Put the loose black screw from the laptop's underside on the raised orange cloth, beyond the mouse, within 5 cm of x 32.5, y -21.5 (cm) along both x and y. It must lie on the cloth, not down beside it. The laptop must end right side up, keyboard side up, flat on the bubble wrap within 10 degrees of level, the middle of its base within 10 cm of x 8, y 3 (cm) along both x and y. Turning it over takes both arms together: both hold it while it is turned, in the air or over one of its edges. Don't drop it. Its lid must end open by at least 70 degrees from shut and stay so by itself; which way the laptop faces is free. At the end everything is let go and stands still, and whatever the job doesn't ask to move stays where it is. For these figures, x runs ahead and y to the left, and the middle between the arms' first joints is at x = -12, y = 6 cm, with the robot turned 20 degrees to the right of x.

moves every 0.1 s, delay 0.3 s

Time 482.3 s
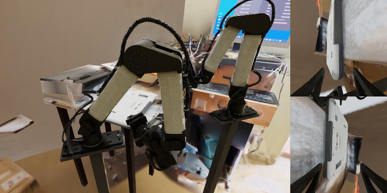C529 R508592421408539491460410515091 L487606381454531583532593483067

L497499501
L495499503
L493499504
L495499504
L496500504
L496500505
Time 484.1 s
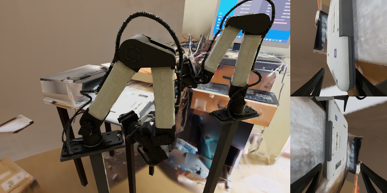C529 R508592421408539491460410515091 L479606384451532581534593483067

L505498505502504501500
L505498505502504501500
L504499504502504501500
L503499502
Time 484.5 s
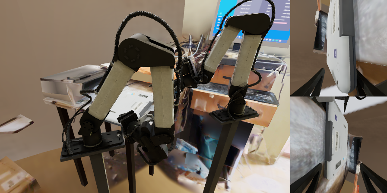C529 R508592421408539491460410515091 L478606384451533581534593483067

hold
hold
hold
hold
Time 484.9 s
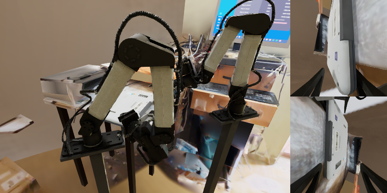C529 R508592421408539491460410515091 L479606385454531583533593483067

hold
R500500501 L500503499500499501494
R500500502 L501505499500499501494
R499501503500501500500 L500504499500499501488
R499501504500502499500 L501503499499499499488
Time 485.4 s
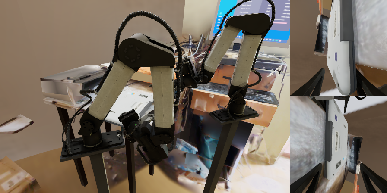C529 R508592421408539491460410515091 L480606386454531583533593483067

R499502506500503499500 L500497500500500502488
R499503508499504498500 L499491502501501505488
R499504508499504498500 L498481503502502508488
R499505509499505497500 L497470504504503512488
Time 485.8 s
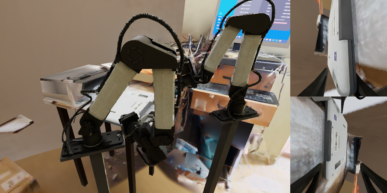C529 R507591421408539492461409515091 L479606386454530583531594484052

R499506509498505497500 L496462504504503512488
R500507509498505496500 L496456504504503512488
R501507508498504497500 L497453504504503509488
R501508507498504497500 L497454504504502507488
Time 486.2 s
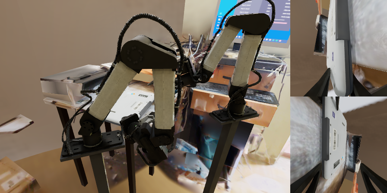C529 R506591423408539495461409516091 L479606386454530583530594483037

R497508508499503497500 L496457505503502506488
R492507509499502497500 L496461505503502505488
R485508512499502497500 L496466505503502505488
R482512514498502496500 L496470505503503505488
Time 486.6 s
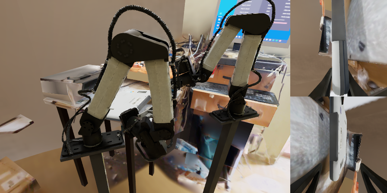C529 R506590424408539497461410517091 L478599386453528584527595483029

R482514514498502496500 L497473504503503506488
R482514514498502496500 L497475504503503506494
R488517511498501496494 L498476504503503506494
R493520508498501496494 L498475504503503506494
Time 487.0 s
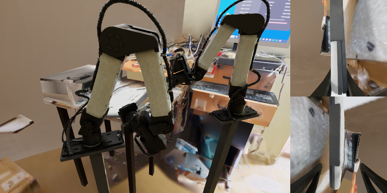C529 R500589427408538497462409517091 L478595386454529584528594483026

R500520505498501496488 L498476504503503506504
R502517503498501497488 L498476504504502507500
R502511503499501498488 L498476504504503507500
R502509503499501498488 L498476504504503507500
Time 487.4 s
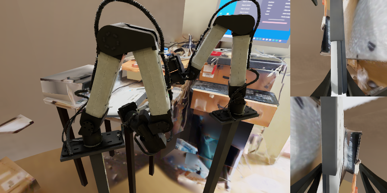C529 R495590430408539498461409517086 L478595386454530584529594482026

R500503504500501500488 L498476504503502506500
R498496504500501501488 L498478503503502505500
R496484505501500503488 L499479503502501504500
R495474506501500505488 L500479502501501504500
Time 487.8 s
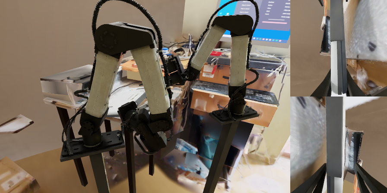C529 R495591430408540497460410518065 L478594386454531583531593482026

R498465506501500505488 L502477503499501499500
R501462506501500504488 L503476504497501495500
R502459508500500501488 L506474506495502492500
R503459508498500498488 L509474507493503490500
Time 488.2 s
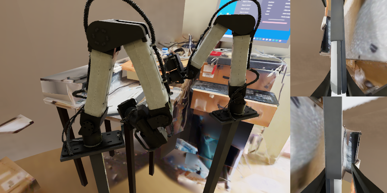C529 R494588430408539498461410518047 L478591386456533583536592482025

R505461509496500494488 L512474508493505490500
R507462509494500491488 L515475509493506490500
R507459509494499491488 L517474510494507491500
R507455509494499491494 L518471510494507490500
